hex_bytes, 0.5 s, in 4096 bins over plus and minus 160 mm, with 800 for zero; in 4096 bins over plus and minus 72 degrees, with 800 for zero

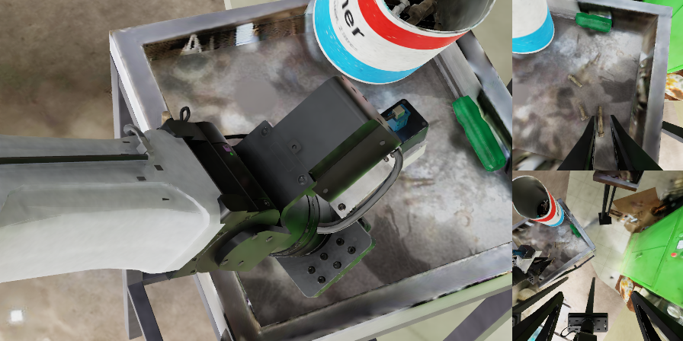R 351 390 195, 13 88 46, 97 -1 -25, 95. L 140 640 299, 48 82 32, 59 -3 -81, 22. Camera 692, 10 87 48, 99 -12 0

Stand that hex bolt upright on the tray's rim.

80080080080080080000086585080081255A803C49
